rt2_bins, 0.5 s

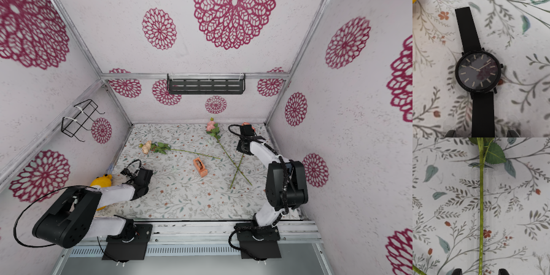R 415 -308 110, 46 -20 -87, -40 -92 0, 31. L 249 358 14, 47 58 -67, 77 -64 -2, 43. Camera -62 -60 797, 64 0 -77, -1 -100 0

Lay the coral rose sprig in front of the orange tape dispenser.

0 137 125 102 128 128 126 173 131 130 180 128 127 108 137
